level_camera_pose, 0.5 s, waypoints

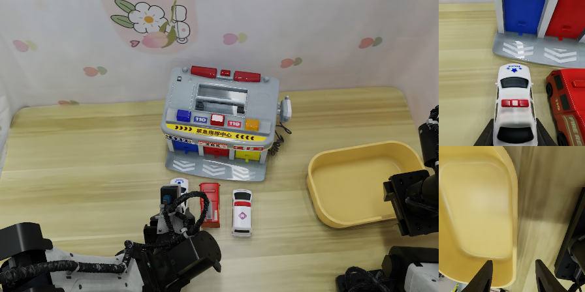R 325 649 216, -3 99 13, 18 13 -98, 46. L -87 730 240, 1 57 82, 100 -2 0, 38. Camera 752, 0 88 48, 100 0 0
R581662304497599513518513402046 L478682310501557582600498500038

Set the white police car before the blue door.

R581664304497599513517514402046 L478682310500556583600499500060
